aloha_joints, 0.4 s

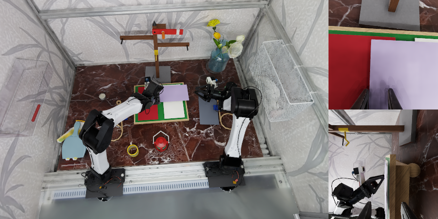R joints -11 131 55 71 -81 84, 434 -219 90, 33 94 -1, 0 -1 -100, 40. L joints -39 108 76 -24 -18 -36, 401 45 100, 61 -10 -79, -1 -99 12, 27. Camera -135 4 987, 45 -2 -89, -7 -100 -1
[-0.684, 1.891, 1.332, -0.416, -0.314, -0.628, 0.28, -0.187, 2.294, 0.961, 1.233, -1.422, 1.475, 0.42]

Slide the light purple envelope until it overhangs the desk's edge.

[-0.729, 1.962, 1.418, -0.474, -0.334, -0.679, 0.27, -0.187, 2.294, 0.961, 1.233, -1.422, 1.475, 0.42]
